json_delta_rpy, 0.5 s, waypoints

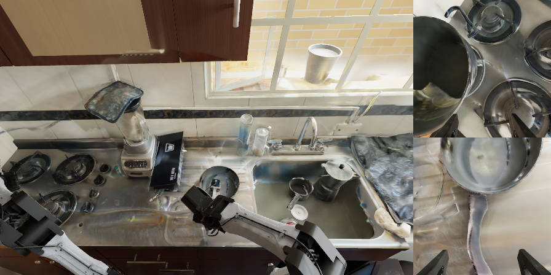R 237 -50 289, 49 1 -87, -13 -99 -8, 75. L 286 707 381, 38 50 -78, 56 -80 -23, 56. Camera -116 -62 1043, 70 4 -71, 2 -100 -3

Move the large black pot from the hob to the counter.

{"right": {"position": {"x": -0.1, "y": -0.1, "z": 3.1}, "rotation": {"roll": 0.5, "pitch": -0.5, "yaw": 0.1}}, "left": {"position": {"x": -0.5, "y": 42.0, "z": 5.3}, "rotation": {"roll": 2.3, "pitch": -2.9, "yaw": -0.5}, "grip": 0.58}}
